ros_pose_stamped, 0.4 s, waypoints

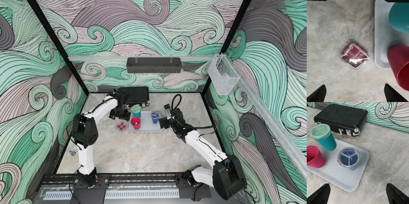R 342 -148 182, 74 33 -58, 41 -91 0, 89. L 369 167 118, 2 10 -99, -12 -99 -10, 92. Camera -122 -56 898, 64 -2 -77, -1 -100 1
right_pose: {position: {x: 0.3424, y: -0.1480, z: 0.1819}, orientation: {x: -0.870, y: -0.188, z: -0.447, w: 0.095}}
right_gripper: {position: 0.0885}
left_pose: {position: {x: 0.3694, y: 0.1674, z: 0.1179}, orientation: {x: -0.997, y: 0.060, z: -0.008, w: 0.051}}
left_gripper: {position: 0.0919}

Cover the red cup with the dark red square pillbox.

right_pose: {position: {x: 0.3423, y: -0.1479, z: 0.1819}, orientation: {x: -0.869, y: -0.188, z: -0.447, w: 0.096}}
right_gripper: {position: 0.0892}
left_pose: {position: {x: 0.3725, y: 0.1848, z: 0.0891}, orientation: {x: -0.976, y: -0.216, z: 0.000, w: 0.016}}
left_gripper: {position: 0.0926}
